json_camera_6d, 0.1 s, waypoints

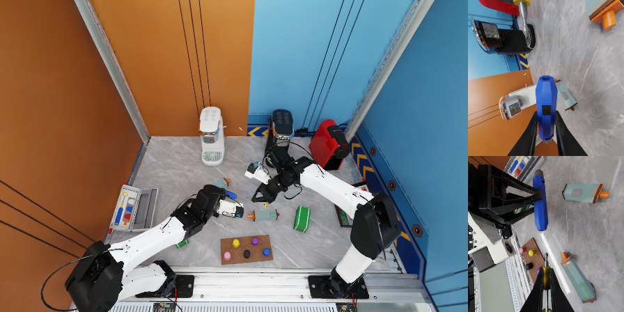R 80 164 800, -66 56 50, 41 -29 87, 10. L -47 148 831, 33 -23 92, -25 92 32, 25. Camera 877, 0 -64 -76
{"right": {"position": [0.080, 0.164, 0.800], "rotation": [-0.627, -0.778, 0.037, 0.407, -0.287, 0.867], "gripper": 0.010}, "left": {"position": [-0.047, 0.148, 0.831], "rotation": [0.913, 0.328, -0.241, -0.245, 0.916, 0.318], "gripper": 0.025}}

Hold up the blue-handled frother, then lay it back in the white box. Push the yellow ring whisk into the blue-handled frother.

{"right": {"position": [0.069, 0.159, 0.802], "rotation": [-0.613, -0.790, 0.021, 0.388, -0.277, 0.879], "gripper": 0.000}, "left": {"position": [-0.038, 0.135, 0.822], "rotation": [0.907, 0.322, -0.271, -0.209, 0.904, 0.374], "gripper": 0.000}}
